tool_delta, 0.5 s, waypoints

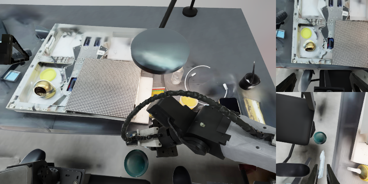R 25 492 84, -46 89 -3, -9 -2 100, 17. L -333 263 251, 2 89 45, 100 1 -5, 93. Camera 566, -2 87 48, 100 3 0

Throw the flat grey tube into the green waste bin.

R518500544506503496483
